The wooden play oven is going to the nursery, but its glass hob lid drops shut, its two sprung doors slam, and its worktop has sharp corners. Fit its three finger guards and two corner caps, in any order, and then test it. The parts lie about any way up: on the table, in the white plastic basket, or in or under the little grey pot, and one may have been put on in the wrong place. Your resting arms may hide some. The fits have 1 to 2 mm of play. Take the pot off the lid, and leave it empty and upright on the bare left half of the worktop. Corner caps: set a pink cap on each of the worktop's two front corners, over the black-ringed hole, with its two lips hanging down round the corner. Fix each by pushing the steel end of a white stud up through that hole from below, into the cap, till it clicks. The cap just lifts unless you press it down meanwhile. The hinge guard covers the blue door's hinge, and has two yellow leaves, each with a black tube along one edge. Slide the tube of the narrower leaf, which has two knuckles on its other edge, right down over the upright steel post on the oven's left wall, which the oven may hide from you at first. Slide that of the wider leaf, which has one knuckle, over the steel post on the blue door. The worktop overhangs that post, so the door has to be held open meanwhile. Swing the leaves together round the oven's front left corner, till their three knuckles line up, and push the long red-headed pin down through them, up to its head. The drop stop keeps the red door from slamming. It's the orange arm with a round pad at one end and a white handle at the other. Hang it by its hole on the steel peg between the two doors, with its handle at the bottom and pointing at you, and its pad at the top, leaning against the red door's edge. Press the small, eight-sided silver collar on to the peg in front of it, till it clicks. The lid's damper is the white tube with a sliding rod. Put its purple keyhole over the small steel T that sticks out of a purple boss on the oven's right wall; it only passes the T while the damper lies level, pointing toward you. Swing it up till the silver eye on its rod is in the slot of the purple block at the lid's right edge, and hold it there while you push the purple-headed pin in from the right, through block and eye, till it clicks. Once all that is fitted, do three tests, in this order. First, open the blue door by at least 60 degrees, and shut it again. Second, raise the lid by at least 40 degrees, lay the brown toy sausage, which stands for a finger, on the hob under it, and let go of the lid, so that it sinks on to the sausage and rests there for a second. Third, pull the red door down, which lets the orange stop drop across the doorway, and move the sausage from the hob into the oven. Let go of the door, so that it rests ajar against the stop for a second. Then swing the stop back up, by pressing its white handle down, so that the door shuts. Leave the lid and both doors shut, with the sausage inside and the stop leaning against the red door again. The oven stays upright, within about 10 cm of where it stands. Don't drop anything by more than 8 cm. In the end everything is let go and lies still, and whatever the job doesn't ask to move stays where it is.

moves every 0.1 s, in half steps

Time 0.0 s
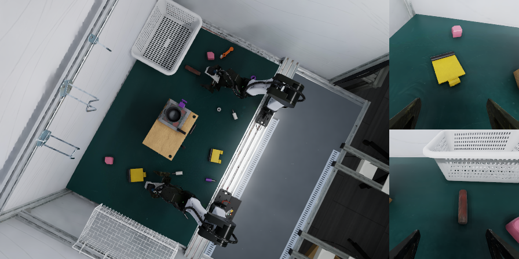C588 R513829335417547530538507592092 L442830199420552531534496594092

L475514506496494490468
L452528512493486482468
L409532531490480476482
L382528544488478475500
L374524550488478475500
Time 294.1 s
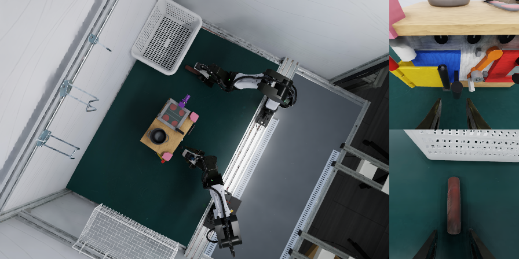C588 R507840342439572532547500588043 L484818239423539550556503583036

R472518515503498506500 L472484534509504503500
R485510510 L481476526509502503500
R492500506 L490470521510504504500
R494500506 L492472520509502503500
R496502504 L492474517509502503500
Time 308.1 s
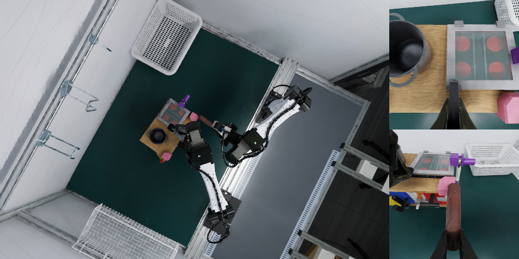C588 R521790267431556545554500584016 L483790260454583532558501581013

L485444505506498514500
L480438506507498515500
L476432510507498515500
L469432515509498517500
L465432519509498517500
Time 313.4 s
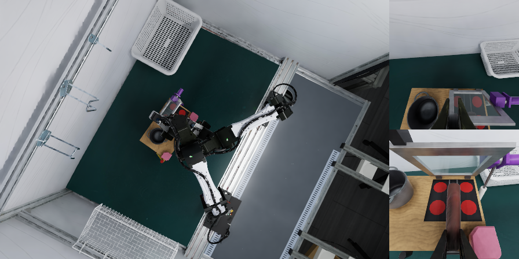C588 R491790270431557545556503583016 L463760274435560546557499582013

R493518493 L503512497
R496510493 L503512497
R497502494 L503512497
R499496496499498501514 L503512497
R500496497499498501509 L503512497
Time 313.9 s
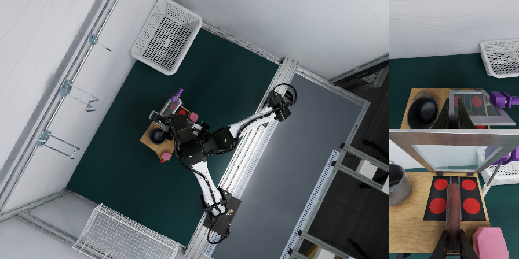C588 R490792269432558545556501583022 L463760274435560546557499582013

R500496497499500501507 L503512497
L503512497
L503512497
L503512497
L503512497
R515490495501502501500 L503512497
R530480490501504504500 L503512497
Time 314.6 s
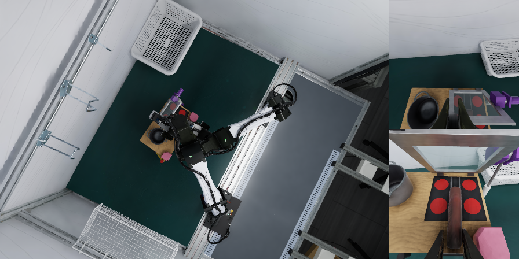C588 R490792269432558545556502583025 L463760274435561546557499582013

R528468485507506515500 L501512499
R525452483513506527500 L501512499
R520460497516506527500 L501512499
R514472508515506525500 L501512499
R510482515514506520500 L501512499
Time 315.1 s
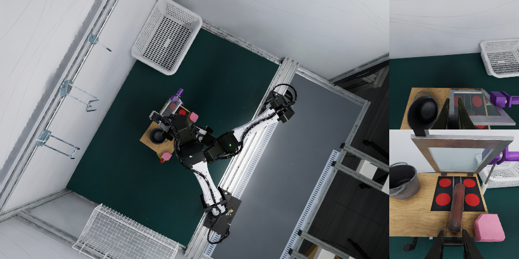C588 R494791266428550548556501583025 L463761274435561546557499582013

R509486511514504517500 L501512499
R507482507512504514500 L501510499
R507476504507502513500 L501510499
R506472506504502510500 L501510499
R507474507503502508500 L501510499
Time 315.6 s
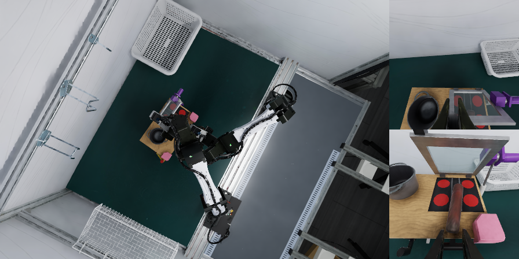C588 R494792266426545550556500583025 L463761274435561546558499582013

R509476506504502507500 L501510499
R509478506504502507500 L501510499
R507482504503502506500 L501510499
R506490503 L501510499
L501510499
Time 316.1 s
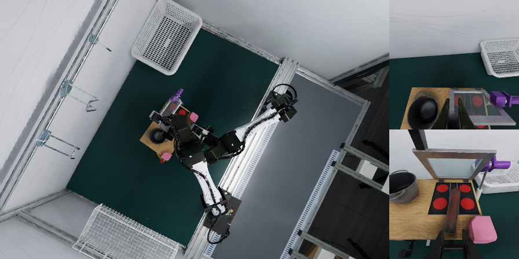C588 R495789267425542551557501582025 L463761274435561546558499582013

L501510499
L501510499
L501510499
L501510499
L501510499
L501510499496500499522
L501510499496500499522
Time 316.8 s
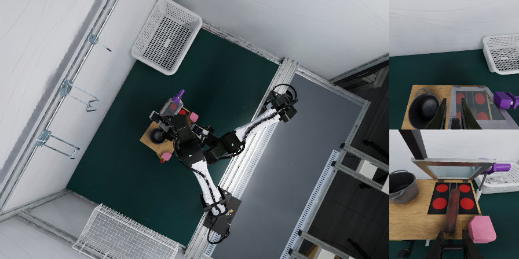C588 R495789267425542552557500582025 L463766273437565542557503582027

L501494504504500501513
L507456507516502507500
L507436507521502510500
L507434507521502510500
L525430485516500507500
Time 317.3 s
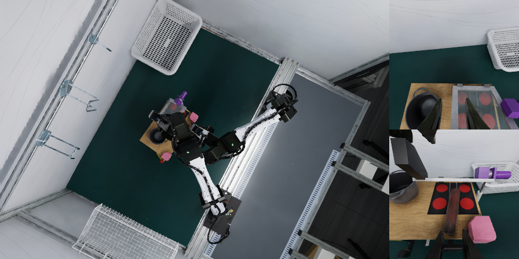C588 R495789267425542552557500582025 L462768273437566540557504582034

L539434465507498504500
L553442457500500500500
L561452454494502497500
L546472438484508493500
L528490422476512491500
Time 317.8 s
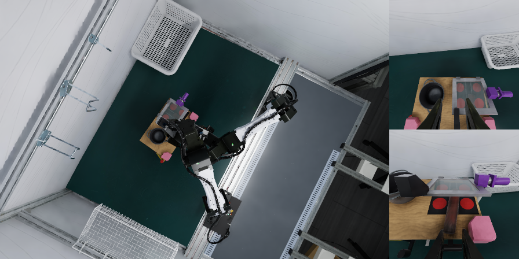C588 R495789267425542552557500582025 L470756266437565543559503581034

L512496401470530491500
L502492388467546493500
L495498398472566503500
L497506425476582513500
L503526453481590520500
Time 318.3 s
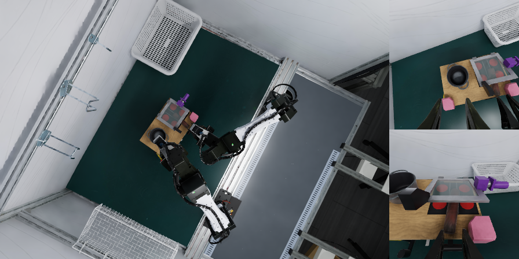C588 R495789267425542552557500582025 L468754243447571546576516563034

L502528477489594526500
L508532483493592533500
L514528483501592540500
L524528478506588548500
L529524478511586552500
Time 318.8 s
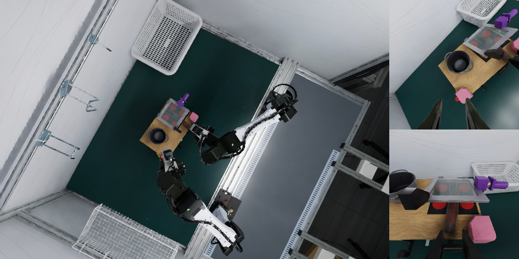C588 R495789267425542552557500582025 L469764231461568563592533521034

L535526478514582558500
L536528480515580559500
L542536479515576565500
L545536479517574566500
L549540481517568572500
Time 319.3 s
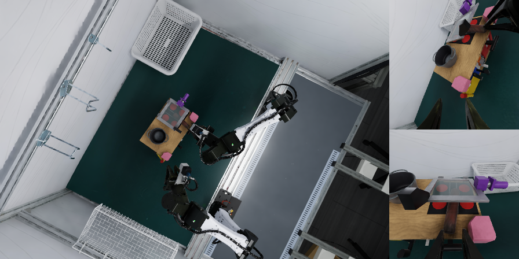C588 R495789267425542552557500582025 L474774222468555577581559492034

L551540482517564575500
L549546489517558578500
L542548496515554579500
L526554517514544572500
L512558531511534566500
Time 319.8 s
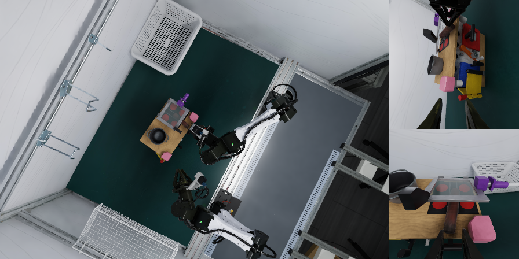C588 R495789267425542552557500582025 L482788217472537589545587478034

L495550568509520545500
L485538596509508528500
L491524625513502515500
L495534632516494501500
L519534621514494494500
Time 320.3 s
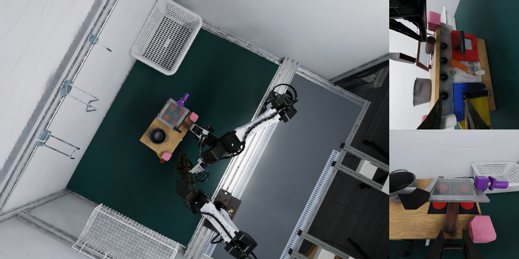C588 R495789267425542552557500582025 L485801235477532592527593475034

L533524607517494494500
L537524577510498493500
L538536550503502489500
L520528525501502490500
L512522511500500492500
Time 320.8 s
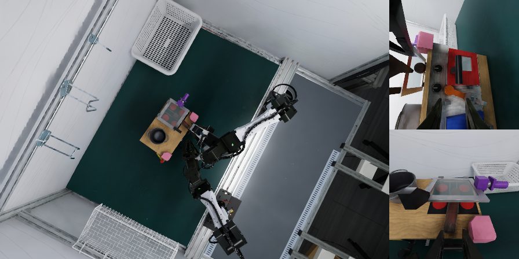C588 R495789267425542552557500582025 L492806251479528594529593478034

L506518506498500493500
L507518504498502493500
L509520503497504492500
L509520503497504492500
L510520501496504493500
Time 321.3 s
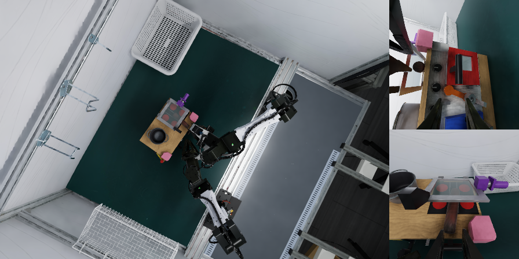C588 R495789267425542552557500582025 L492807251478529593530593479034

L510514501497504494500
L509508503
L507504501
L504502501
hold
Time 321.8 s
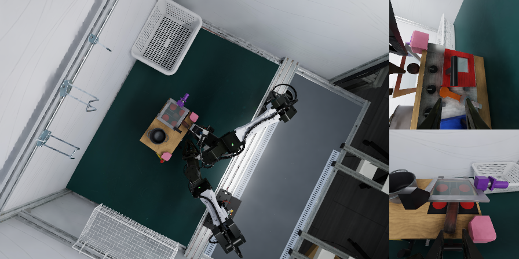C588 R495789267425542552557500582025 L493808251480530593532592477034

hold
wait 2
L493500521501500501500
L488500541504500501500
L483506558
L478496565506498503500
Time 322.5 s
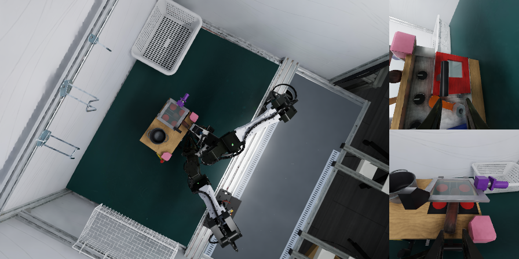C588 R495789267425542552557500582025 L494813255483533593533591474034

L478482548507496504500
L489476531507500504500
L500470523509504506500
L505470518509504506500
L505472518509504506500
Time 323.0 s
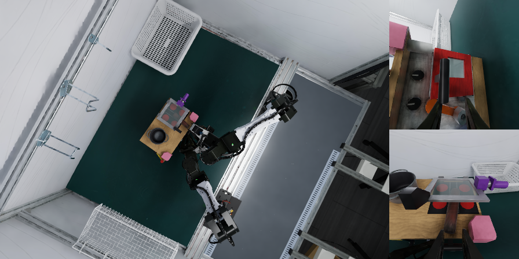C588 R495789267425542552557500582025 L491814258480534592534590474034

L505472518509504506500
L505472518509504506500
L505472518507506504500
L503478514506504503500
L493496499
